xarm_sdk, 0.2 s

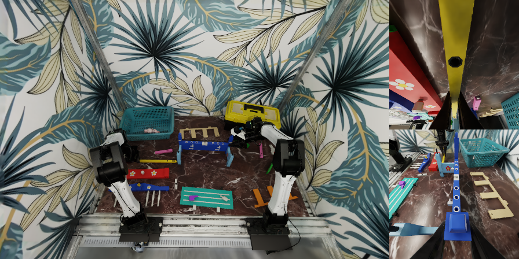R 419 -161 120, 4 86 -51, 100 -4 2, 40. L 333 394 35, 2 -24 -97, 100 0 2, 12. Camera -114 68 893, 63 -1 -78, 0 -100 2
right.set_servo_cartesian([419.5, -161.3, 120.5, 178.2, -59.3, 89.4])
right.set_gripper_position(363)
left.set_servo_cartesian([332.9, 394.5, 35.0, 178.9, 14.1, 89.9])
left.set_gripper_position(107)

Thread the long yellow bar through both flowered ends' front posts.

right.set_servo_cartesian([418.7, -161.4, 117.5, 179.0, -59.3, 88.7])
right.set_gripper_position(370)
left.set_servo_cartesian([333.0, 394.5, 35.0, 179.0, 14.1, 89.9])
left.set_gripper_position(0)
